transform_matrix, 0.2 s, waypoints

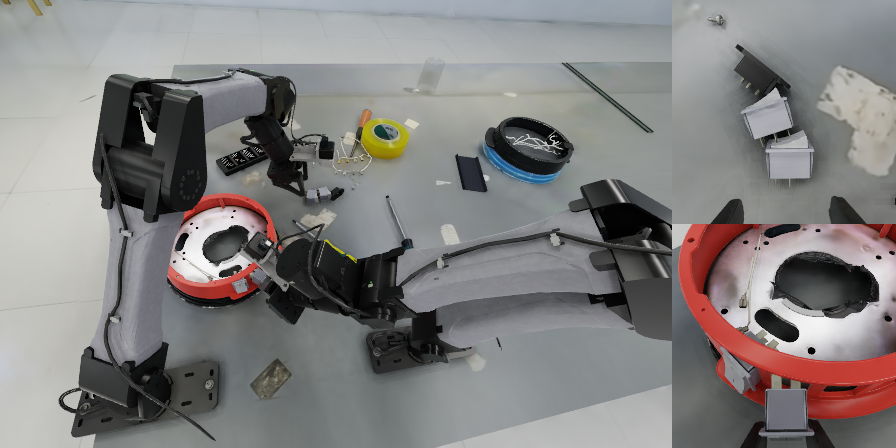R 142 37 63, 47 61 -64, 79 -61 0, 24. L 388 -55 50, -13 -44 -89, -96 28 1, 50. Camera -80 1 555, 55 -18 -81, -19 -98 9
right matrix: 0.392 0.789 0.474 0.142 0.503 -0.615 0.608 0.037 0.771 0.000 -0.637 0.063; gripper: 0.024
left matrix: -0.240 -0.961 -0.134 0.388 -0.857 0.275 -0.436 -0.055 0.456 0.011 -0.890 0.050; gripper: 0.050

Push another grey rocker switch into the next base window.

right matrix: 0.400 0.779 0.483 0.145 0.503 -0.627 0.594 0.037 0.766 0.005 -0.643 0.058; gripper: 0.000
left matrix: -0.238 -0.962 -0.133 0.388 -0.857 0.273 -0.436 -0.055 0.456 0.010 -0.890 0.050
